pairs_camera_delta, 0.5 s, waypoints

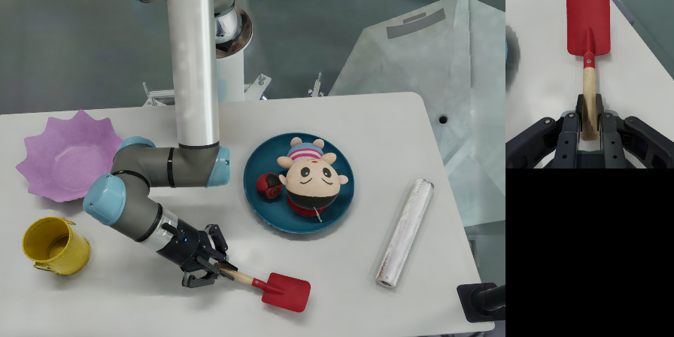R -50 209 839, 66 54 52, -35 83 -42, 18. Camera 887, 1 -46 -89

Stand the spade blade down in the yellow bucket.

position x=-79 y=-4 z=-51 rotation rx=-17.5 ry=-23.6 rz=+0.5 grip=-18
